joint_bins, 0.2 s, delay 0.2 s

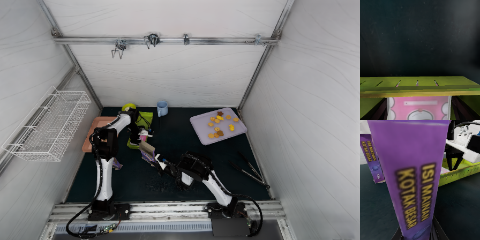R joints 56 133 39 88 0 0, 266 96 46, 55 83 -11, 83 -55 0, 26. L joints -9 135 108 -64 14 88, 436 202 26, -6 -25 -97, -99 11 3, 83. Camera -125 -41 927, 63 -2 -78, -2 -100 1

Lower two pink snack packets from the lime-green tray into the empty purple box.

128 128 128 128 128 128 56 128 128 125 130 128 128 226
